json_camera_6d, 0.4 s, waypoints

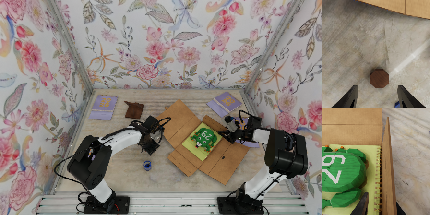R 351 140 963, -61 -4 79, 67 -56 49, 26. L -58 216 897, 16 48 87, 71 55 -43, 57. Camera 878, 1 -64 -77
{"right": {"position": [0.351, 0.140, 0.963], "rotation": [-0.425, -0.829, -0.365, 0.669, -0.559, 0.490], "gripper": 0.026}, "left": {"position": [-0.058, 0.216, 0.897], "rotation": [0.687, -0.682, 0.251, 0.710, 0.555, -0.434], "gripper": 0.057}}

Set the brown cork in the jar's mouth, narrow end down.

{"right": {"position": [0.351, 0.140, 0.963], "rotation": [-0.424, -0.829, -0.365, 0.670, -0.558, 0.490], "gripper": 0.026}, "left": {"position": [-0.058, 0.239, 0.919], "rotation": [0.691, -0.679, 0.247, 0.704, 0.555, -0.443], "gripper": 0.058}}
